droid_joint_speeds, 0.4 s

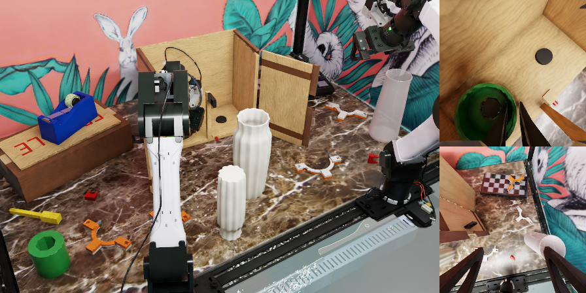R joints -23 57 75 -71 -7 -10, 224 -373 274, 59 -11 -80, -19 -98 0, 97. L joints -28 131 100 -27 11 18, 474 10 32, 35 -42 -84, -76 -65 0, 19. Camera -474 480 797, 67 -40 -62, -51 -86 0

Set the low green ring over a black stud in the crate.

[0.00, 0.00, 0.00, 0.00, 0.00, 0.00, 0.00, -0.01, -0.11, 0.11, -0.21, -0.01, -0.01, 0.81]
